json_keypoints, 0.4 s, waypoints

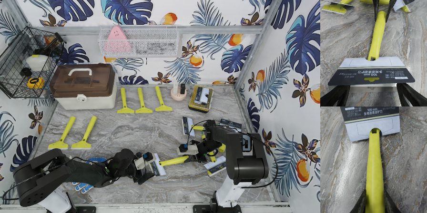R 234 -192 25, -11 65 -75, 99 17 1, 27. L 193 -20 28, 29 -75 -59, -93 -37 1, 77. Camera -128 -61 883, 62 -1 -78, -1 -100 0
{"right": {"points": [247.3, -270.1, 115.1, 211.4, -195.6, 25.1, 257.5, -187.7, 25.5]}, "left": {"points": [158.0, 70.4, 98.7, 147.6, -37.8, 28.4, 238.2, -2.2, 27.6]}}

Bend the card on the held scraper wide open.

{"right": {"points": [247.3, -269.9, 115.1, 224.6, -193.4, 24.9, 244.3, -190.0, 25.1]}, "left": {"points": [175.5, 27.8, 117.3, 167.7, -80.8, 47.0, 258.3, -42.5, 46.6]}}
